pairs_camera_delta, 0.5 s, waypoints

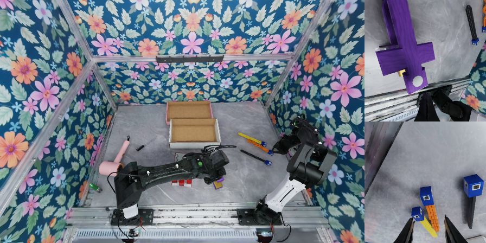R 544 159 930, -12 47 88, -74 54 -39, 41. L 178 258 773, 52 39 76, 80 -52 -28, 0. Camera 910, -2 -61 -79

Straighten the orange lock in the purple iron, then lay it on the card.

R: position x=-5 y=+12 z=+26 rotation rx=-0.6 ry=-0.3 rz=-0.3 grip=-1 | L: position x=+0 y=+0 z=+0 rotation rx=+0.0 ry=-0.1 rz=+0.0
